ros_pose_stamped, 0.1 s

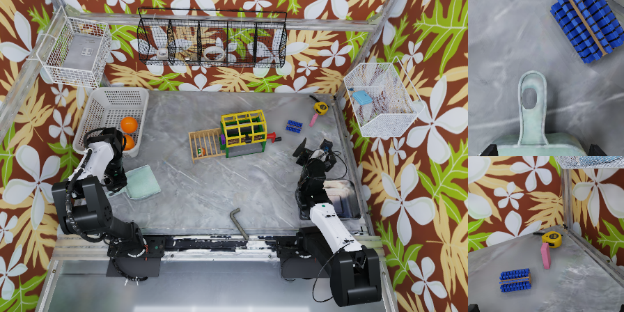R 321 -345 203, 92 -37 -13, -38 -91 -13, 92. L 219 410 90, -13 33 -94, 88 48 4, 61. Camera -161 -26 981, 49 -2 -87, 0 -100 2
right_pose: {position: {x: 0.3212, y: -0.3455, z: 0.2028}, orientation: {x: 0.727, y: -0.189, z: 0.655, w: 0.081}}
right_gripper: {position: 0.0918}
left_pose: {position: {x: 0.2191, y: 0.4101, z: 0.0899}, orientation: {x: -0.498, y: -0.848, z: -0.110, w: 0.142}}
left_gripper: {position: 0.0609}

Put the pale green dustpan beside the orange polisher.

left_pose: {position: {x: 0.2073, y: 0.4100, z: 0.0931}, orientation: {x: -0.498, y: -0.847, z: -0.092, w: 0.164}}
left_gripper: {position: 0.0606}
